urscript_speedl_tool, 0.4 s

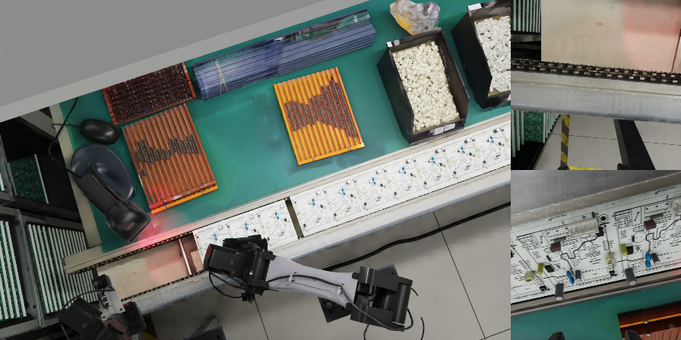R -38 1252 56, -15 92 36, -99 -12 -12, 39. L -305 1233 -113, -7 99 15, 91 0 42, 30. Camera 1337, 0 98 19, 100 0 0

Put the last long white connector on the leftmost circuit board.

speedl(in_tool([-0.041, 0.001, -0.021, 0.17, 0.52, 0.34]), a=5) # right
rq_move(143) # right
speedl(in_tool([0.000, 0.000, 0.000, 0.00, 0.00, 0.00]), a=5) # left
rq_move(172) # left
